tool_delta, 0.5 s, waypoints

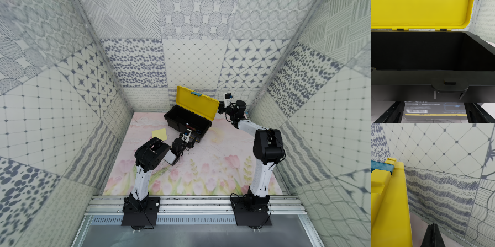R 241 555 657, -59 6 81, 81 3 59, 0. L 45 719 467, 54 15 83, 84 0 -55, 79. Camera 802, 0 78 63, 100 -1 0

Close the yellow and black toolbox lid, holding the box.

R519407472499482497500 L500500500500500500501
